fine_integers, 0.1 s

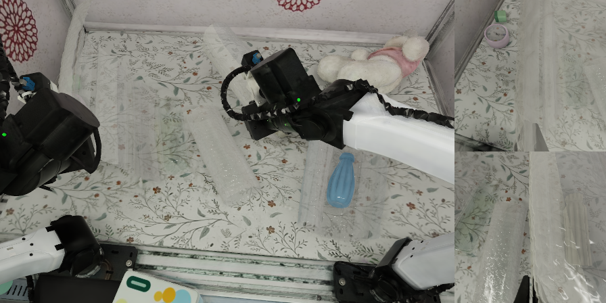R 286 -22 187, 57 36 -74, 53 -85 0, 4. L 151 290 242, 67 17 -73, 30 -95 5, 5. Camera -121 3 692, 52 4 -85, 8 -100 0
28558,-2172,18671,-26506,-7684,-10268,365,15121,28971,24196,-28229,-4568,-11347,484

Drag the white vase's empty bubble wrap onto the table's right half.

28171,-2639,20449,-26739,-7170,-10526,0,15130,28962,24204,-28231,-4571,-11355,0
